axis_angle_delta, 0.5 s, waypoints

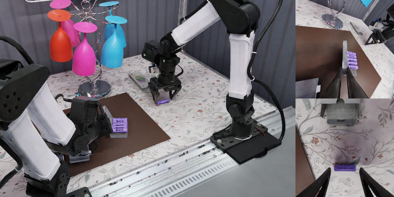R 295 -193 22, 17 -1 -99, -7 -100 0, 65. L 214 88 61, 70 -56 -44, -41 -82 40, 9. Camera -498 322 621, 74 -42 -54, -49 -87 0

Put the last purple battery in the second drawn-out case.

right position: -0.2 0.0 0.5; rotation: -0.08 0.99 -0.11 0.8; gripper: 4.8
left position: 0.0 0.0 0.0; rotation: 0.27 -0.26 0.93 0.1; gripper: 0.5
